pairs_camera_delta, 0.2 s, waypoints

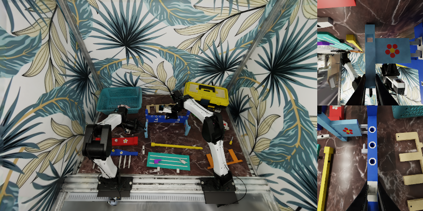R 62 89 959, -51 53 67, 1 -78 63, 18. L -96 164 863, 85 34 41, 1 -78 62, 20. Camera 893, 2 -63 -78

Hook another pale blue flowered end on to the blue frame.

R: position x=+0 y=+0 z=+0 rotation rx=-0.1 ry=-0.5 rz=-0.2 grip=-18 | L: position x=-1 y=-2 z=+2 rotation rx=+0.3 ry=+0.6 rz=+0.0 grip=-20
